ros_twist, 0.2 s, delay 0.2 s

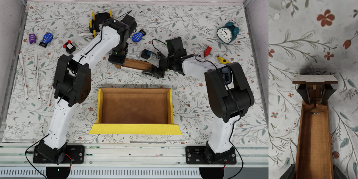R 383 -46 14, 15 75 -65, 98 -20 0, 51. L 408 75 26, 0 3 -100, 98 -21 -1, 21. Camera -6 11 867, 31 -1 -95, 1 -100 1

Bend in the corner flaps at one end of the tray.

right_twist: {linear: {x: 0.000, y: 0.000, z: 0.000}, angular: {x: 0.00, y: 0.00, z: 0.00}}
right_gripper: {position: 0.047}
left_twist: {linear: {x: 0.000, y: 0.000, z: 0.000}, angular: {x: 0.00, y: 0.00, z: 0.00}}
left_gripper: {position: 0.020}
